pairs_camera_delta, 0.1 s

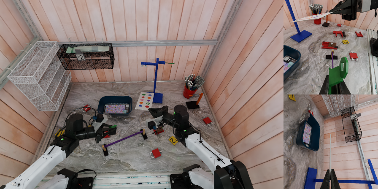R 49 86 778, -78 -33 53, 3 -86 -51, 2. L -158 179 745, 87 -6 49, 41 63 -66, 14. Camera 893, 0 -64 -77

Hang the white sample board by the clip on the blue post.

R: position x=+0 y=+0 z=+0 rotation rx=-0.1 ry=+0.0 rz=+0.0 grip=-2 | L: position x=+16 y=-8 z=-7 rotation rx=+12.5 ry=+5.1 rz=+5.6 grip=-14
